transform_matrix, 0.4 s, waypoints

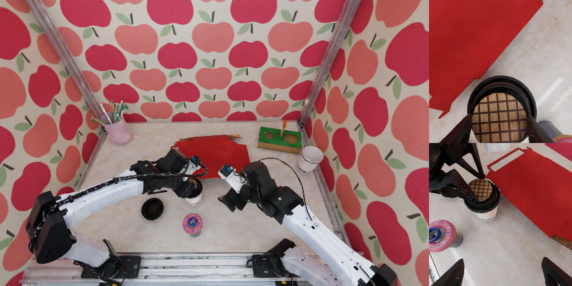R 209 -120 189, 45 58 -67, 79 -61 0, 84. L 257 30 143, 35 -36 -87, -74 -68 -1, 57. Camera -139 -82 861, 65 1 -76, -1 -100 -2
right matrix: 0.415 0.789 0.454 0.209 0.531 -0.615 0.583 -0.120 0.739 -0.001 -0.674 0.189; gripper: 0.084
left matrix: 0.583 -0.735 0.346 0.257 -0.641 -0.678 -0.361 0.030 0.500 -0.011 -0.866 0.143; gripper: 0.057

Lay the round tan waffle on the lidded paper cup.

right matrix: 0.414 0.787 0.458 0.209 0.533 -0.617 0.579 -0.120 0.738 0.004 -0.675 0.189
left matrix: 0.579 -0.741 0.339 0.260 -0.639 -0.671 -0.375 0.024 0.506 0.001 -0.863 0.142; gripper: 0.052
